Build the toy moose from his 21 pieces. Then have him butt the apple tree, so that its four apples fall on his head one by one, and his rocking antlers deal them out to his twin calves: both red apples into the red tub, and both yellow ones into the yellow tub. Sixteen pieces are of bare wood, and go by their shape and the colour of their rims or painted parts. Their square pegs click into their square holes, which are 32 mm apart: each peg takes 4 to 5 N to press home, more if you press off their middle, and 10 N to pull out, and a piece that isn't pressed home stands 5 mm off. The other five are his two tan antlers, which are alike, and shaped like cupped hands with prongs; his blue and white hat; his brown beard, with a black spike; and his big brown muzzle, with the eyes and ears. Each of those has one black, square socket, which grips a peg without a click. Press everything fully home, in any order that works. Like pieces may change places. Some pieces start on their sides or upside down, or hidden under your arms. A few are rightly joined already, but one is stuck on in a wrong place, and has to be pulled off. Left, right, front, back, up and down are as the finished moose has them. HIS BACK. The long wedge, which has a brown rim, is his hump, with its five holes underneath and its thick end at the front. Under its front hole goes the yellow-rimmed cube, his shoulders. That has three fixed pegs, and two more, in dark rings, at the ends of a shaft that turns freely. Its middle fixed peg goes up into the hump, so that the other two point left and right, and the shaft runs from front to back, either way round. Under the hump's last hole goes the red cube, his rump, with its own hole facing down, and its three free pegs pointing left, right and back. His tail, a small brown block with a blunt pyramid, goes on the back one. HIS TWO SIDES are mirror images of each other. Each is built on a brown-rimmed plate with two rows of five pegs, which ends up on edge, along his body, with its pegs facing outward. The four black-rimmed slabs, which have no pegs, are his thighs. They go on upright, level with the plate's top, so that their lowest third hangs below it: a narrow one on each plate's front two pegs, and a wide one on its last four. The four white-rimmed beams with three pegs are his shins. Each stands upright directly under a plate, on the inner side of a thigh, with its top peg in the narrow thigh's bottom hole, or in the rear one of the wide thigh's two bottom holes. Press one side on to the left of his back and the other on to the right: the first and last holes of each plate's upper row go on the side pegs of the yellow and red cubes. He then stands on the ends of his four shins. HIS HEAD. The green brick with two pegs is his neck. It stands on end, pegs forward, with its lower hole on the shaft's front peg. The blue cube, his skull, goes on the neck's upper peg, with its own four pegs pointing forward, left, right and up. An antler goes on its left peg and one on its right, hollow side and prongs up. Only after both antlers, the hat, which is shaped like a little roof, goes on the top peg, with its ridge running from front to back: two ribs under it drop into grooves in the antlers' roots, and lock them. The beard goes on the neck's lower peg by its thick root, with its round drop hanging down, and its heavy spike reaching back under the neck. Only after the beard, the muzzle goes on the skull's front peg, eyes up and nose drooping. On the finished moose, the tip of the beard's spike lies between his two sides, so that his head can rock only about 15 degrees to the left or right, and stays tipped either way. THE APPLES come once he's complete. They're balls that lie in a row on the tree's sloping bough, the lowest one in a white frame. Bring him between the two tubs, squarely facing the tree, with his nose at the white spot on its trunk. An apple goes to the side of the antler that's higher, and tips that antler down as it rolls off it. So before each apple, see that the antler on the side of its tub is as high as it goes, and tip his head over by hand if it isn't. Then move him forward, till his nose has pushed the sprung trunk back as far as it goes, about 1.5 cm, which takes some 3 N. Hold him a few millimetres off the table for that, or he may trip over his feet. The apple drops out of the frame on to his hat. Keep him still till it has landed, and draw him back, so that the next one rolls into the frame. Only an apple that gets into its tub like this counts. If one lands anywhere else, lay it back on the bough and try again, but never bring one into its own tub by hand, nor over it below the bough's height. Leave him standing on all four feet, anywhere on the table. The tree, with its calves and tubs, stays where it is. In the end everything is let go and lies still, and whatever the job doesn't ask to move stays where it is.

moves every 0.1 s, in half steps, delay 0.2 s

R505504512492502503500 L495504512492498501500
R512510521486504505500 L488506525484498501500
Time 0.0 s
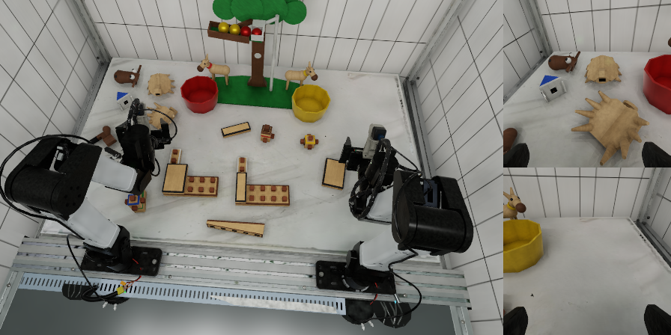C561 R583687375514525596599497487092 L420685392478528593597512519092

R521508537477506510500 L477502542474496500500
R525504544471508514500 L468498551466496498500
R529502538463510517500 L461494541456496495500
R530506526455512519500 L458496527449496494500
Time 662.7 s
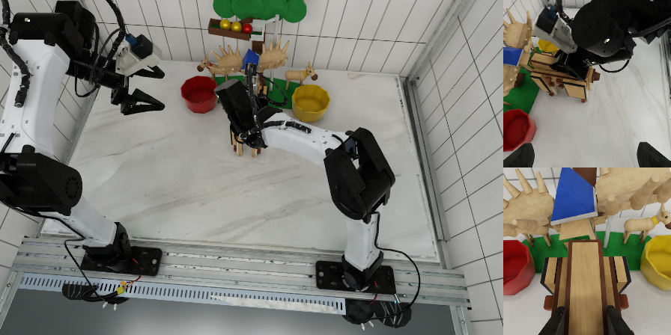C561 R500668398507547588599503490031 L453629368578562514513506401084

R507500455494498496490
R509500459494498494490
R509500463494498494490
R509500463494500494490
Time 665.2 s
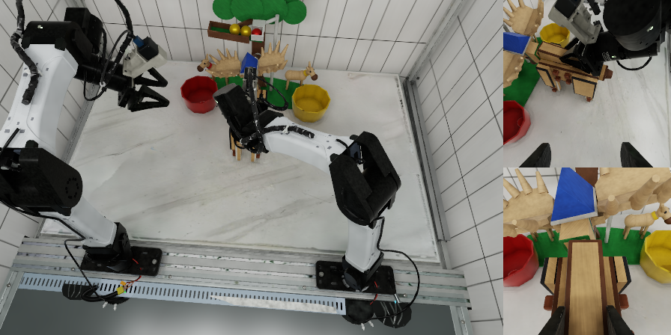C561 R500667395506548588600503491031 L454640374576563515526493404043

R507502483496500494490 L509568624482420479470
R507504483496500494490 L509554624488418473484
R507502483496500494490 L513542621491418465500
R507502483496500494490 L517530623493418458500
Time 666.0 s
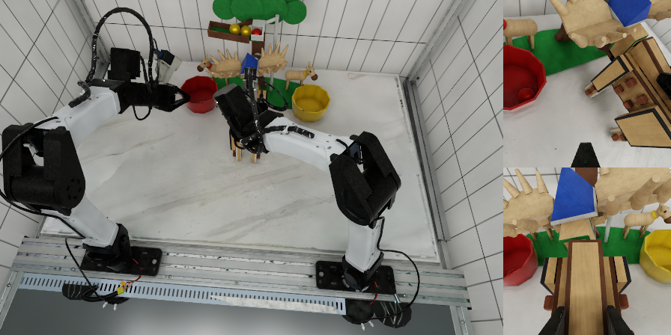C561 R500667394506549587600503492031 L460670403567554551574450455000

R505504490 L538496604498432416500
R506504496 L537482594499436410500
R504506500 L533470572501444402500
R504504500 L530460556503450398500
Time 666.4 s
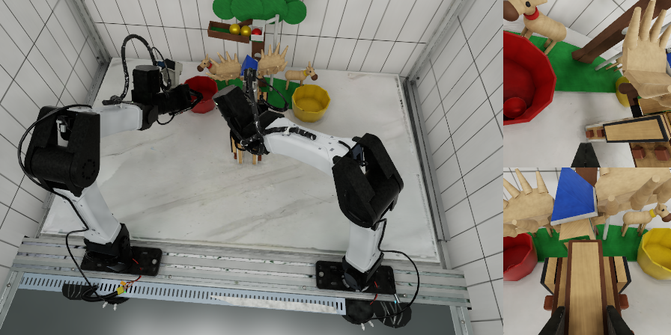C561 R500667392506550587600501492031 L465680413565542564565426483000

R502504500 L521452535505458399500
R502504502 L515444519507466403500
L507436512510474419500
L501434508513480435500
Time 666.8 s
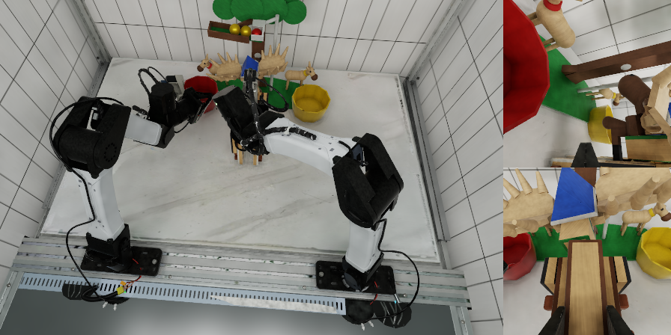C561 R500667392507550586600501492031 L470684417563520575530405501000

L497438508515486455500
L492450507514490471500
L492464505513492483500
L494476504511492489500
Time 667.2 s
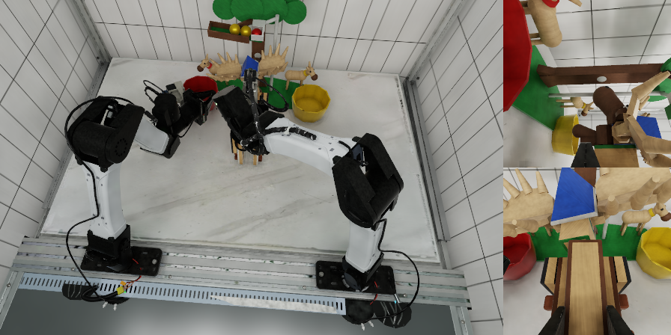C561 R500667392507550586600501492031 L471679418561505579506400502000

L494482502510494493500
L494486502510494495500
L496488502508494495500
L494488502508494497500
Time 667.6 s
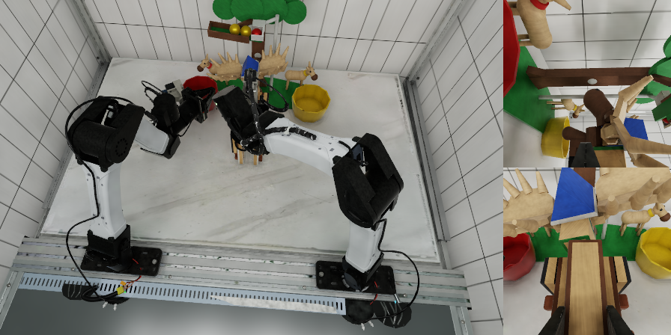C561 R500667392507550587600501491031 L471677418560502580503400500000

L494488502508494497500
L496488502508496497500
L496488502508496497500
L496488502508496497500
L496488502508496497500
L496488502508494497500
L496490502508496497500
L496494500506496498500
L498496500
hold
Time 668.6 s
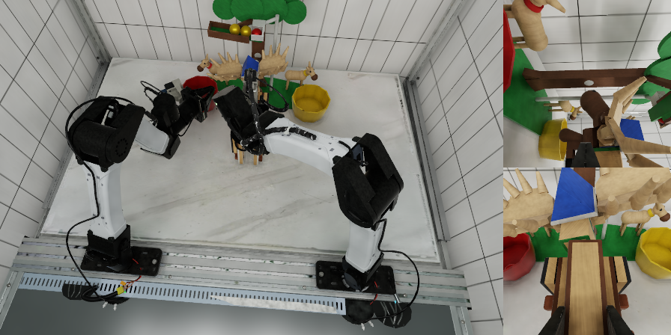C561 R500667392507550587600501491031 L470676418559500581502400498000

hold
hold
L515496513502498498500
L534496524498498496500
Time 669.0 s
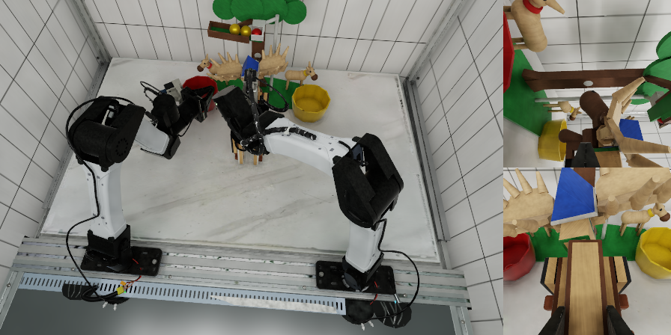C561 R500667392507550587600501491031 L470676418558500581502400498000

L547490535498500494500
L551482540495500492500
L534478532496498494500
L520478523494496498500
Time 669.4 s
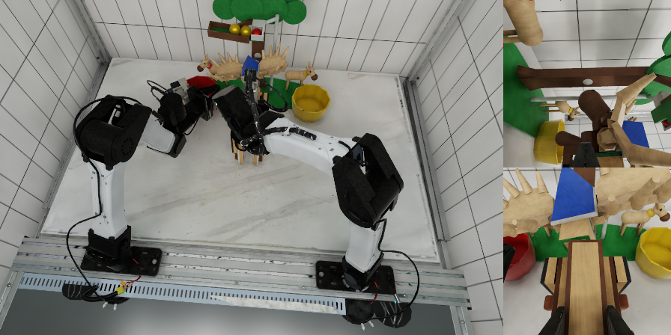C561 R500667392507550587600501491031 L477675421559498580500400498000

L509476513494496500500
L507466512
L509446509
L509428507
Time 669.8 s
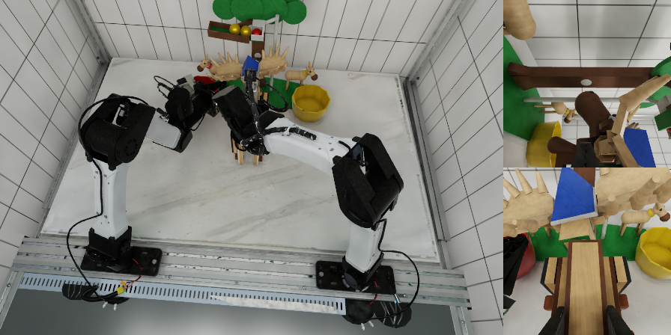C561 R500667392507550587600501491031 L480676423558503581500400503000

L511416507508500495500
L510418505508500495500
L512428505508498497500
L512436503506498498500
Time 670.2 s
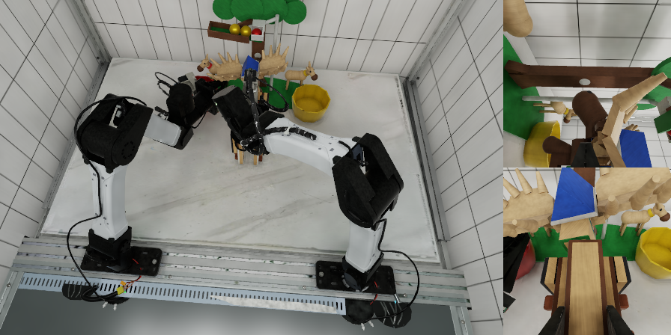C561 R500667392507550587600501491031 L481671423559502581500400503000

L512438503506498498500
L510434505506500498500
L510430505508498497500
L510428505508498495500
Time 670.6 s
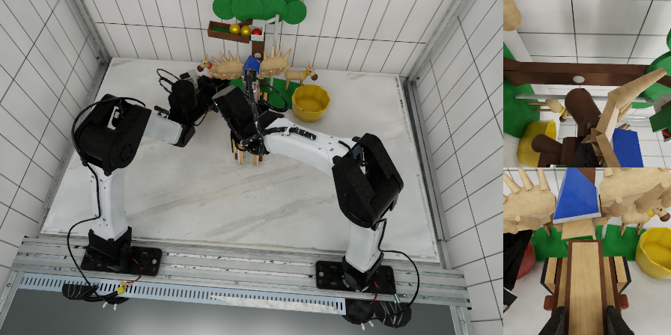C561 R500667392507550587600501491031 L483670423558504581500400504000

L512430503508498495500
L512432503508500497500
L506438504508500497500
L502440504508500497500
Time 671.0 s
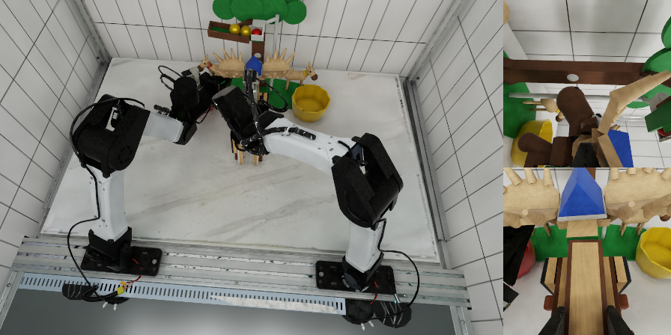C561 R500667392507550587600501491031 L485667423558504581500400504000

L500444504510498497500
L500444504510498495500
L500444502510498495500
L500442502510500495500
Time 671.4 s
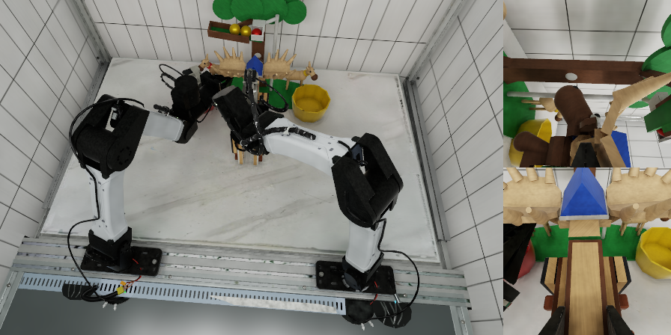C561 R500667392507550587600501491031 L485667423558504581500400505000

L500444502510500495500
L500444502510500495500
L500444502510500495500
L500444502510500495500
L500444502510500495500
L500448502510500497500
L500462502506500498500
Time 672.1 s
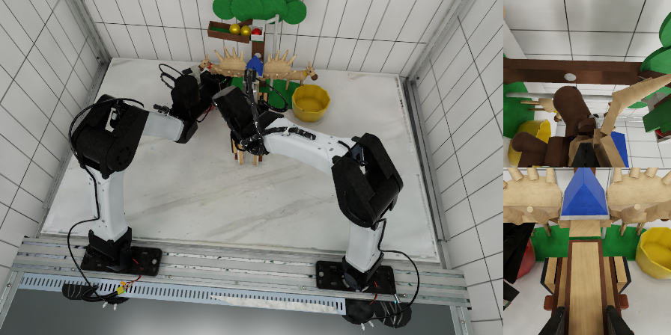C561 R500667392507550587600501491031 L485663423558502581499400502000

L500486502
R500502498 L500496502
R502502498 L500496502
R502504498
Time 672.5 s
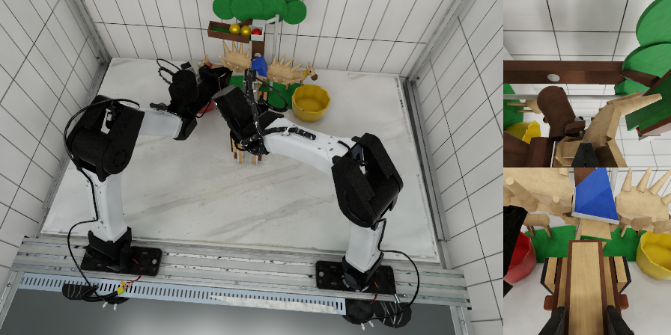C561 R500667393507549587600501491031 L485660423558500581499400501000

R502504498 L500496502
R502504496 L500496502
R500504496 L500496502
R502504496
R502504498 L500496500
R502504498 L500496500
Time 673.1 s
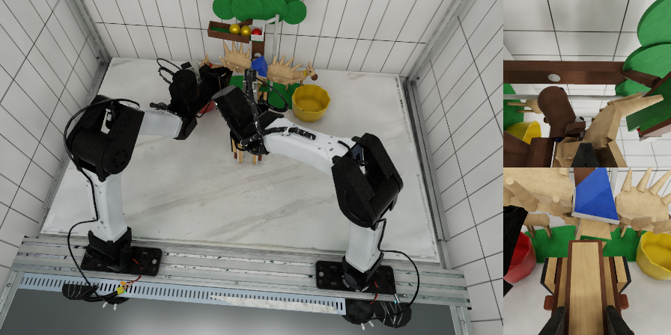C561 R500667393507549587600501491031 L485660424558501581499400502000

R502502498
R502504498 L486504479
R502502498 L471512460
R500504496 L457520437
R500502496 L450528425
R502502498 L458526419
R502502498 L466520414
